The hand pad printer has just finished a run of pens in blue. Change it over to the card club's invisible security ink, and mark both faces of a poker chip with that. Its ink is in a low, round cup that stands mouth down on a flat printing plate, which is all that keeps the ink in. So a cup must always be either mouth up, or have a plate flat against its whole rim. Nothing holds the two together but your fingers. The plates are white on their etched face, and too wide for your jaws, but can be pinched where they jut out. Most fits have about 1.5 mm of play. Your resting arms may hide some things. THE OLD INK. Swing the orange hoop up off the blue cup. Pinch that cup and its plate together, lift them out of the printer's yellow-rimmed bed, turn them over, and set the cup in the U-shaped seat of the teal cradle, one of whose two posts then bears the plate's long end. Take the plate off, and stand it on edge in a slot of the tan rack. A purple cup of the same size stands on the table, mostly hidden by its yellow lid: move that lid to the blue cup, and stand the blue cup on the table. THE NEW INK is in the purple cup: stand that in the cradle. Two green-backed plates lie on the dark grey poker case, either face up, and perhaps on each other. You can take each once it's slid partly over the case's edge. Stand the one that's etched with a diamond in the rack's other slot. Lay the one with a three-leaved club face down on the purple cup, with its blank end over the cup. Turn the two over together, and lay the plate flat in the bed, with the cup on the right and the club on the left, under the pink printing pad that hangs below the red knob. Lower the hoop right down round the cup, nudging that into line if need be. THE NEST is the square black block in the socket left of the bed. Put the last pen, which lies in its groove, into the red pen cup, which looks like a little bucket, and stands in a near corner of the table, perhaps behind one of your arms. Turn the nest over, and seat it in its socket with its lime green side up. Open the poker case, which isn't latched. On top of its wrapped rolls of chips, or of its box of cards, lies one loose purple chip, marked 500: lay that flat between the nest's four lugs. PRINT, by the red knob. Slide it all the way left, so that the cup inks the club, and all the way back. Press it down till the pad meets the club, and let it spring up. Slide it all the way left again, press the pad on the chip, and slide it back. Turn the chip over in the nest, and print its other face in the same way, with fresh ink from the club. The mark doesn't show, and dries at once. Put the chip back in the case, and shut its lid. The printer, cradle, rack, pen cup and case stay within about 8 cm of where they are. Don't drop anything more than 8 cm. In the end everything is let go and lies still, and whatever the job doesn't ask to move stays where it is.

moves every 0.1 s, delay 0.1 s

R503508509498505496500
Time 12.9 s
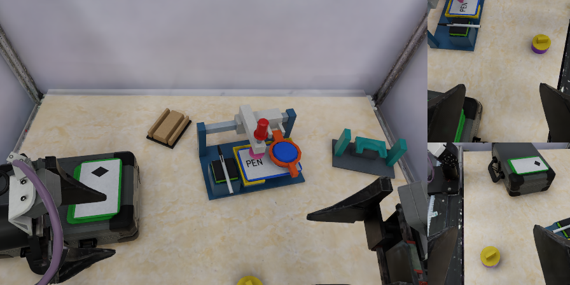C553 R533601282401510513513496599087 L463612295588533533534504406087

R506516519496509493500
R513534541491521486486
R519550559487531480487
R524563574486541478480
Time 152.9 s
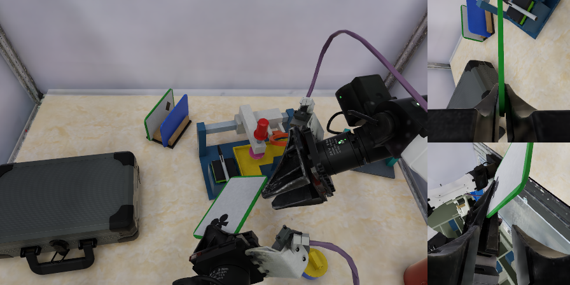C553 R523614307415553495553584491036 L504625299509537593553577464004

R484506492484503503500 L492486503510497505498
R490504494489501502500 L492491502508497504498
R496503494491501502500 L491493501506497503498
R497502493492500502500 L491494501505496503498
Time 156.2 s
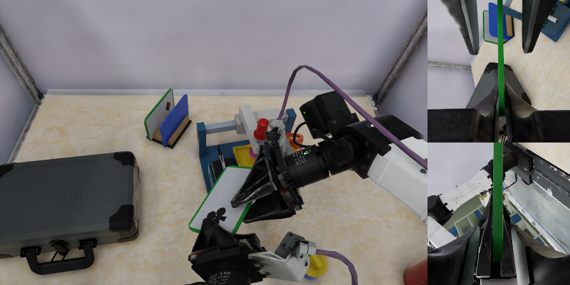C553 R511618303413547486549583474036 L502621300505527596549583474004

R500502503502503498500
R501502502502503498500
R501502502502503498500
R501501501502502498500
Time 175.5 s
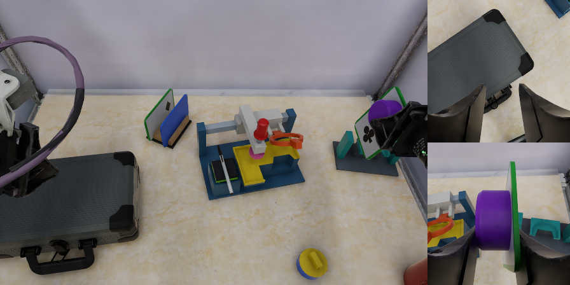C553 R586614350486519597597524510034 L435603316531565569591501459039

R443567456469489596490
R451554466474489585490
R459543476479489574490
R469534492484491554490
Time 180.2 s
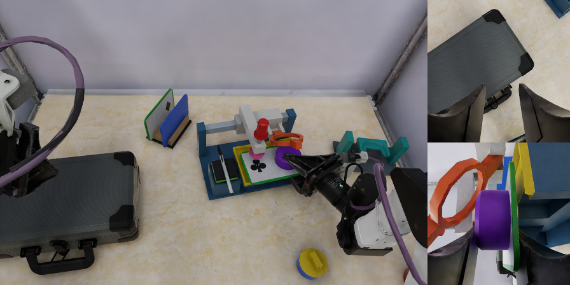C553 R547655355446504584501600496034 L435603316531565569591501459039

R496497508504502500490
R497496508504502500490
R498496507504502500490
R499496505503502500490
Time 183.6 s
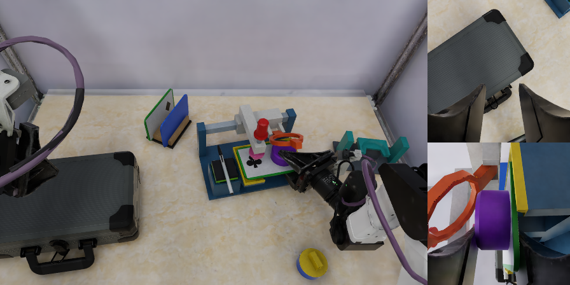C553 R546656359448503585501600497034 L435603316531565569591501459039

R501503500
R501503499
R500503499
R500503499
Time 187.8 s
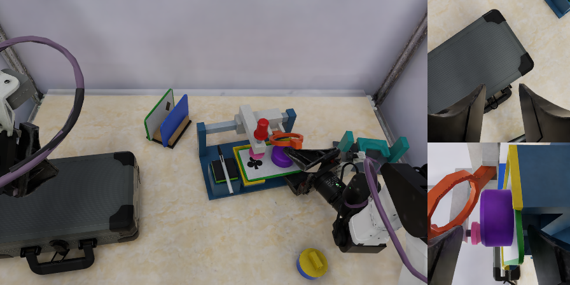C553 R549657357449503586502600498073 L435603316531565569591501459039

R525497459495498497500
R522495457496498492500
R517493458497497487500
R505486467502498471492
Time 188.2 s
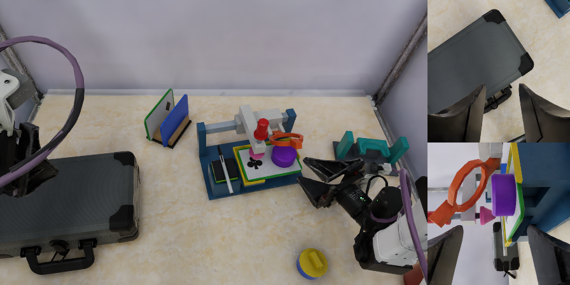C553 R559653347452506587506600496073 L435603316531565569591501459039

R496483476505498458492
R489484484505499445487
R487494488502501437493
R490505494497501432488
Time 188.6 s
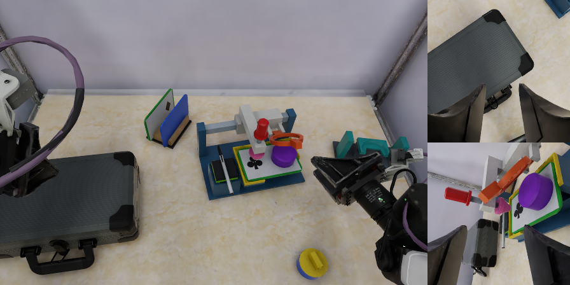C553 R558635340455505589542589516062 L435603316531565569591501459039

R496511496494503428493
R502516496492502427489
R506517495492502427494
R509523502492501440494
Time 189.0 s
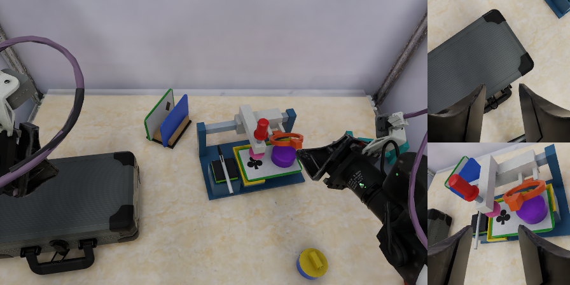C553 R551625340463521591585547524049 L435603316531565569591501459039

R511526509493502453500
R513530514493503469500
R509529515493502481500
R504517509496501489500
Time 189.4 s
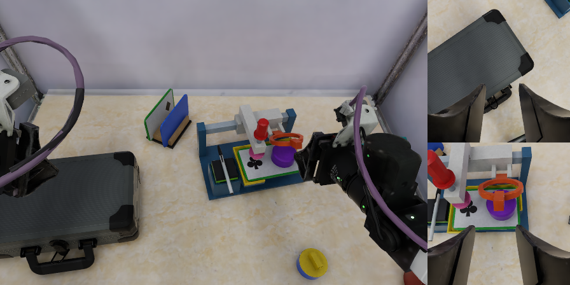C553 R552629343476537590597509522046 L435603316531565569591501459039

R500505507498500494500
R499500505499500497500
R498499504
R498502503
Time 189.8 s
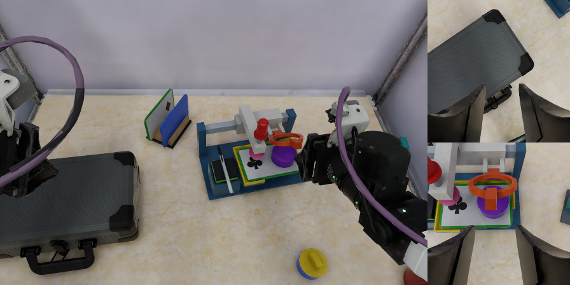C553 R554631344479539590598503521046 L435603316531565569591501459039

R498504502
R498504502
R498503500
R498502499
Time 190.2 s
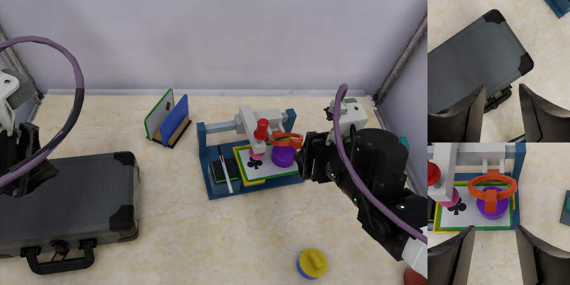C553 R553632345479540589598503522046 L435603316531565569591501459039

hold
hold
hold
hold
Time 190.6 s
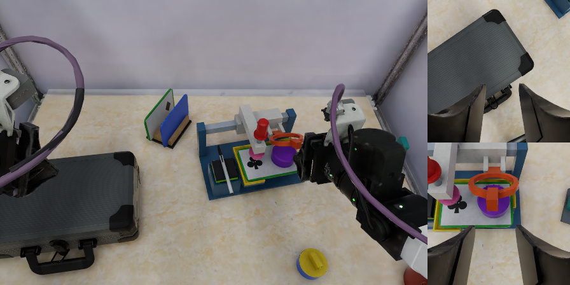C553 R553632345479541589598502522046 L435603316531565569591501459039

R499500504
R498502508
R496505513501500500495
R495506515501500500495
R495503515502500500495
R495498515503500501500
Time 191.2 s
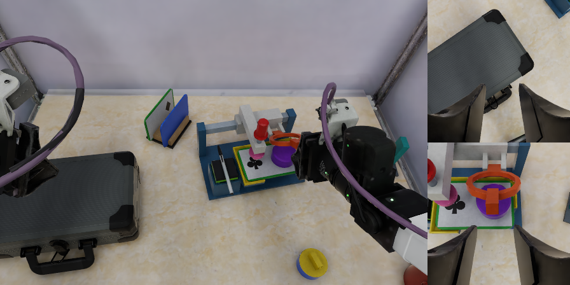C553 R552636347480544587598502522041 L435603316531565569591501459039

R496494514504500501500
R497493511505500501500
R497495510504500501495
R497497511504500501495
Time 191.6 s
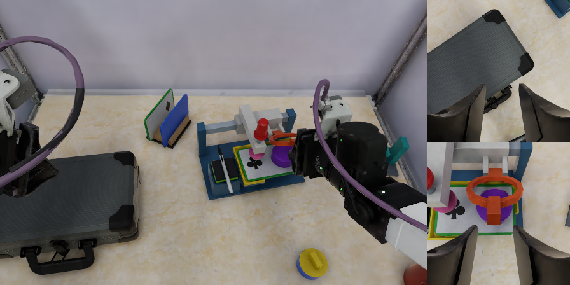C553 R551637350480544587598502522039 L435603316531565569591501459039

R496498512503500501500
R497498510503500501500
R498495507504500501500
R499493505504500501500
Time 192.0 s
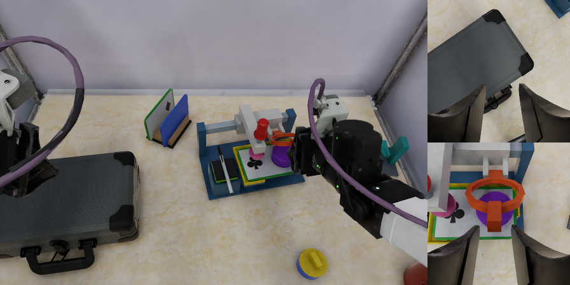C553 R551638352480545587598502522035 L435603316531565569591501459039

R499493505504500501500
R499494504503500501500
R499494504503500501500
R499495503503500500495
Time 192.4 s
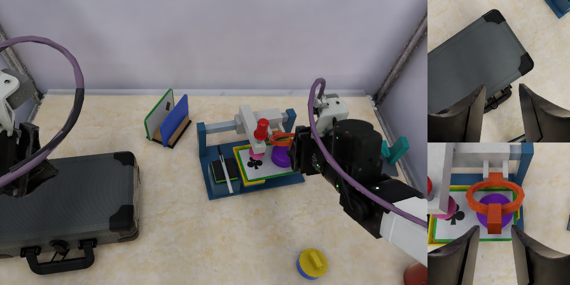C553 R550637352480544588598502522035 L435603316531565569591501459039

R499496502502500500495
R500498501501500500495
R500500500500500500495
R500500500500500500495
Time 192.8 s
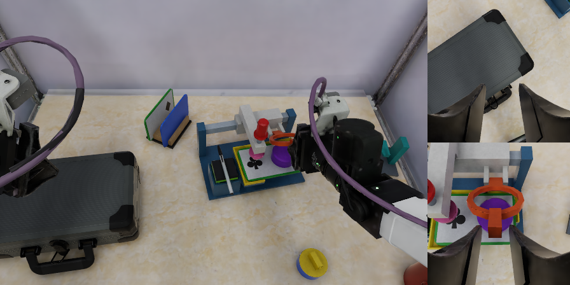C553 R550636353480541589598502522029 L435603316531565569591501459039

R500501500500500500495
R500501500500500500495
R500501500500500500495
R500501499499500500495
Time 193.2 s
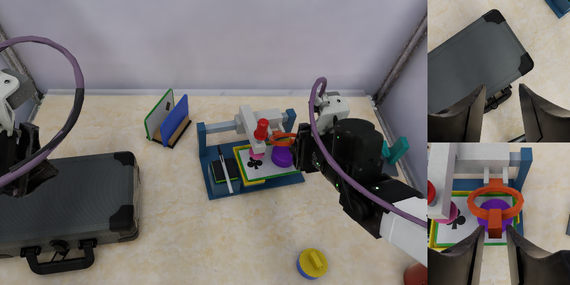C553 R550636353479541589598502522022 L435603316531565569591501459039

R500502499499500500495
R500502499499500500495
R500501499499500500495
R500501499499500500495
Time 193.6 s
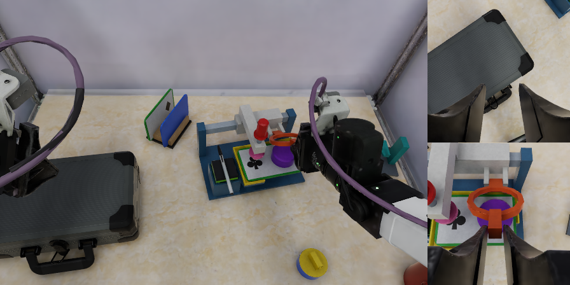C553 R550636353479541589598502522016 L435603316531565569591501459039

R500501499499500500495
R501502499499500500495
R501501499499500500495
R501501499499500500495
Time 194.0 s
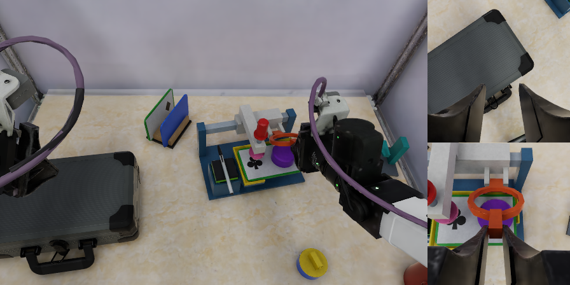C553 R550636353479541589598502522014 L435603316531565569591501459039

R501501499499500500508
hold
hold
hold
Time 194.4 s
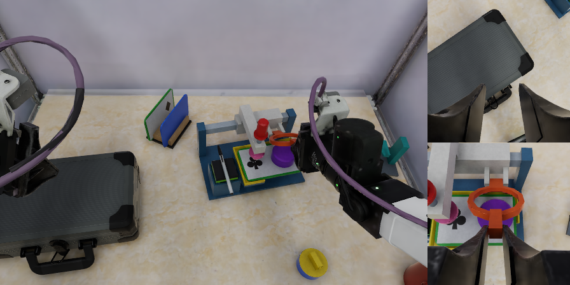C553 R550636353479541589598501522014 L435603316531565569591501459039

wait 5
R500504497501500500500
R500507495
R501514490503500501500
R503522486505500501500
R504529483507500501500
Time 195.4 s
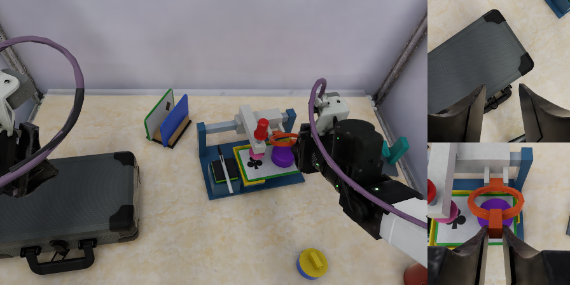C553 R550637352479540589597501522014 L435603316531565569591501459039

R504532483507500501500
R503530488507501502500
R502526491508501502500
R501523495508502502500
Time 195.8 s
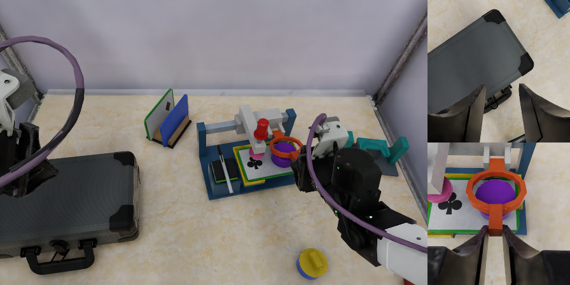C553 R551645348478536591597501523014 L435603316531565569591501459039

R501526495507502502500
R501527497506502501500
R500521498507501502500
R500511500508501502500
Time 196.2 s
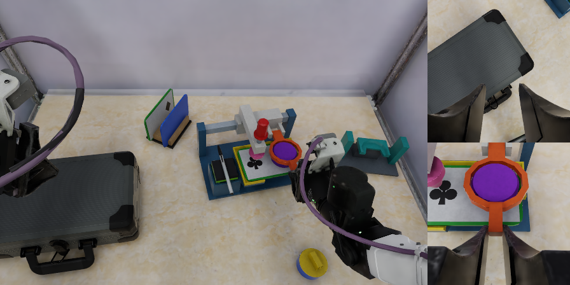C553 R552654346478533592597501523014 L435603316531565569591501459039

R500505500508501502500
R500505499507501502500
R500507499506501502500
R500509498505501501500
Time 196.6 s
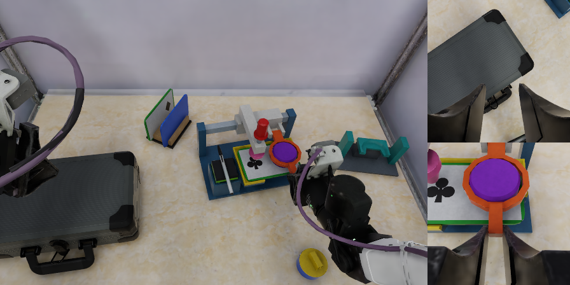C553 R551656347478528594597501523014 L435603316531565569591501459039

R500511497504501501500
R500512496503501501500
R501511495
R501510495
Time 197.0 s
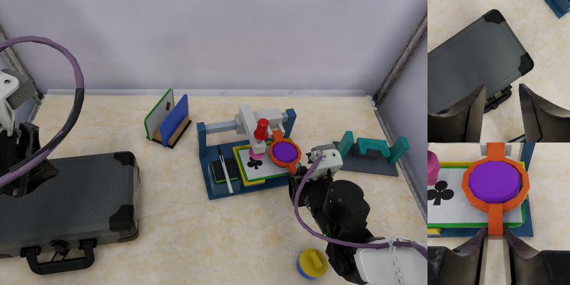C553 R551657347478523595597501522014 L435603316531565569591501459039

R501510494
R501510494
R501510494
R501510494
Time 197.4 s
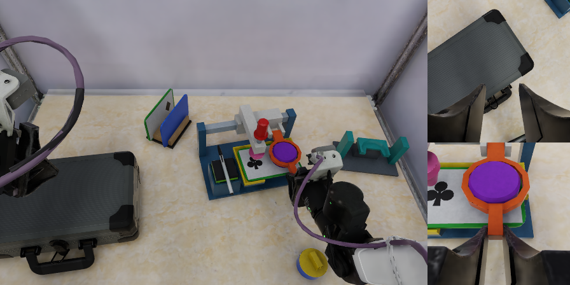C553 R551657348478522595598502522014 L435603316531565569591501459039

R501510494
R501510494
R501510494
R501510494
R501510494
R501510494
R501510494
R501510494499500499520
R501510494499500499520
R501509494499500499516
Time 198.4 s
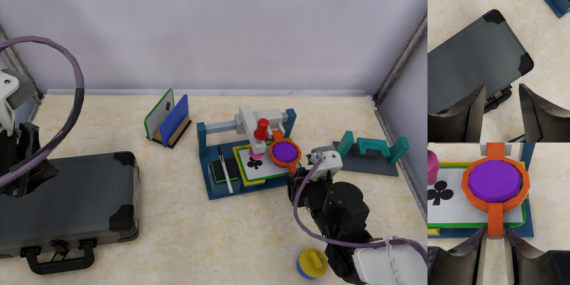C553 R551658347478523595598501522025 L435603316531565569591501459039

R501503495
R500498497
R499495499
R499495500
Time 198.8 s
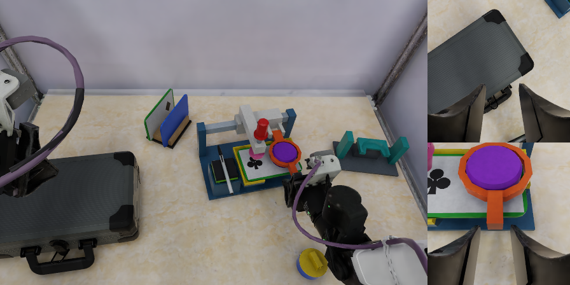C553 R552660346478525594597501522033 L435603316531565569591501459039

R501491495
R503486491500500500500
R501474480497500500500
R497466473494500500500
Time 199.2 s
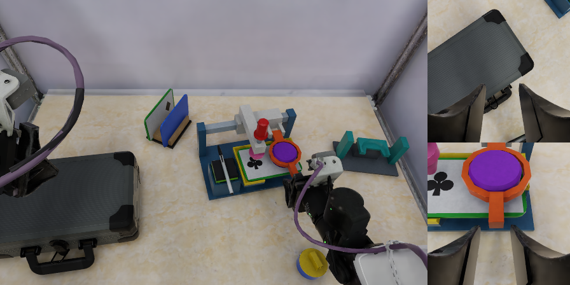C553 R552657345478522595597501522033 L435603316531565569591501459039

R472473472488500500500
R451488475481500499500
R427505483476501496500
R421512487475504494500
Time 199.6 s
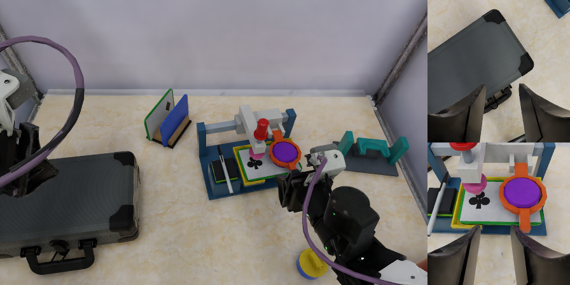C553 R539642337472522593596505528033 L435603316531565569591501459039

R436518493480508492500
R451520499485510492500
R479526507490510493500
R495528513494509495500
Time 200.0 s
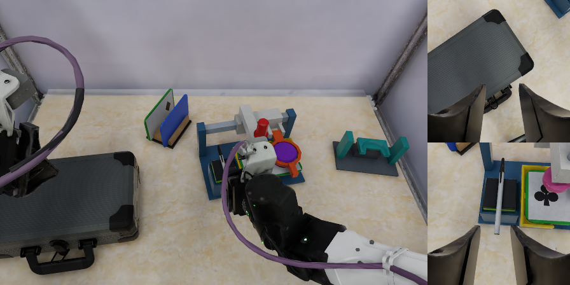C553 R513646334471539588596505529033 L435603316531565569591501459039

R504523514497507497500
R504515514499505499500
R502503512501504501500
R502497511501504502500
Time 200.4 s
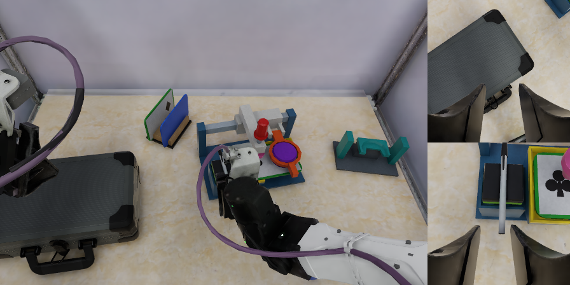C553 R512655336476544586597501526033 L435603316531565569591501459039

R504495509501504502500
R504496509501504501500
R505496508500504501500
R505497508500503500500
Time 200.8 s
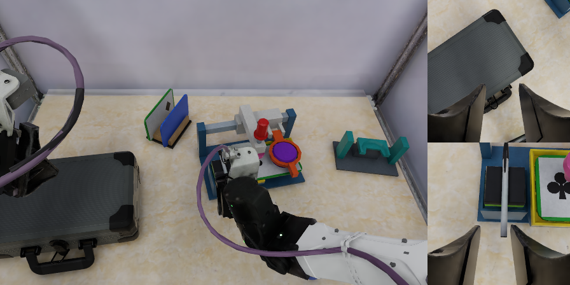C553 R511655336476543587597502526033 L435603316531565569591501459039

R504497507
R502498505
R500499502
hold
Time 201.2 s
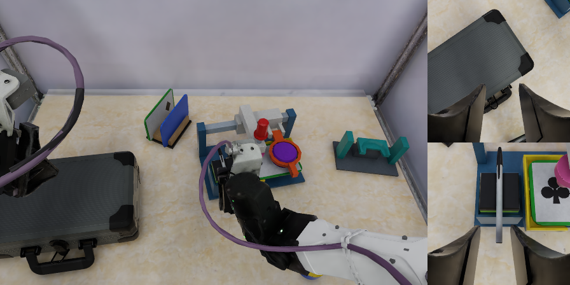C553 R512653338478542588597503523033 L435603316531565569591501459039

R501502499
R501502498
R501502499
hold
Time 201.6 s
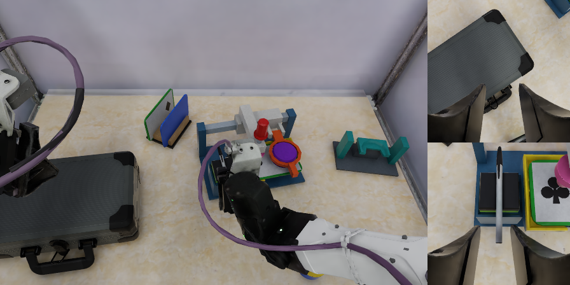C553 R512654338478543588597502523033 L435603316531565569591501459039

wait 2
R500503502
R500507504
R500511506
R498512507501500501500
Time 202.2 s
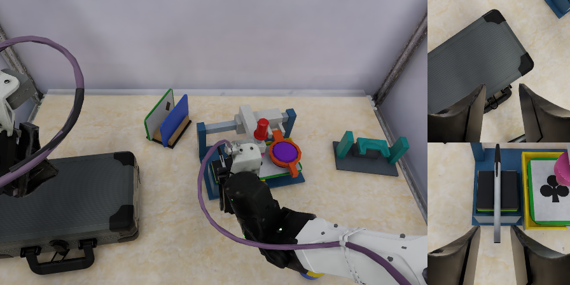C553 R513655339479544587597501522033 L435603316531565569591501459039

R497509508
R496506507502499502500
R496504506503499502500
R496504506503499502500
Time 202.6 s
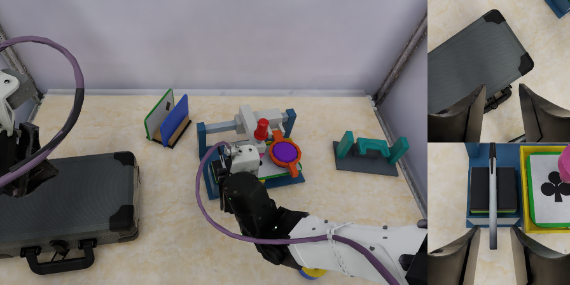C553 R514660341481545587598501521033 L435603316531565569591501459039

R495505506502498502500
R497505505
R497502504
R496499502502498501500
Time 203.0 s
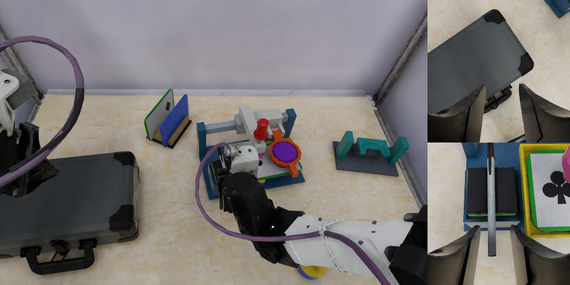C553 R514662342482545588598501520033 L435603316531565569591501459039

R495498501502497501500
R495498500502497501500
R495498500502497501500
R496499499501498501500
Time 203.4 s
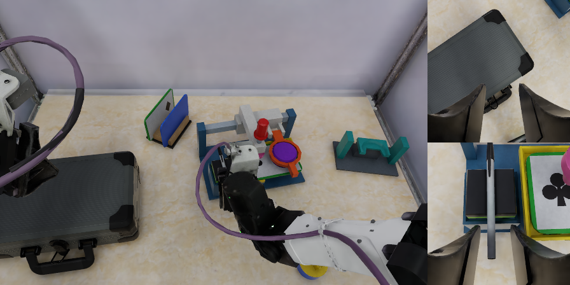C553 R514661343482544588598501520033 L435603316531565569591501459039

R497501499501498500466
R499502498500499500466
R500503497499499500478
R501504497499500499494
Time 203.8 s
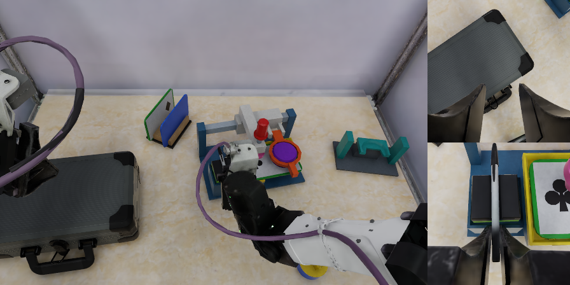C553 R512660343480542589598502521007 L435603316531565569591501459039

R502504497499500499494
R502504497499500499494
R503504498
R502503498
R502503498
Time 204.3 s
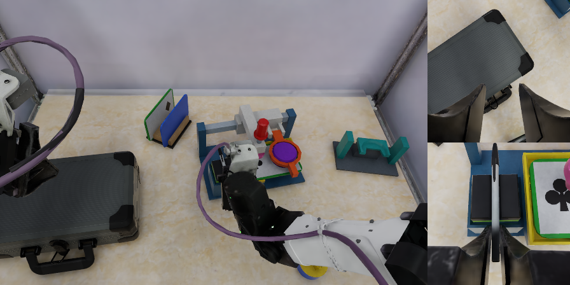C553 R512661343480542589598502521007 L435603316531565569591501459039

R502503498
R502503498
R502503498
R502503498
R502503499
R502503499
R502503499
R502503498
R502503498
R502503499
R503498497
R503494496
R503483491
R505472487
R507461474
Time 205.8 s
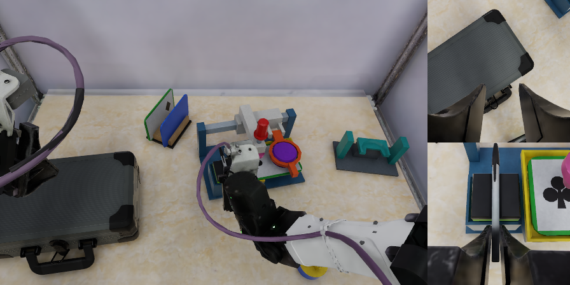C553 R514660342480544588598501522007 L435603316531565569591501459039

R508453463
R511450447503501502494
R516451438503502502494
R533455443500503490494
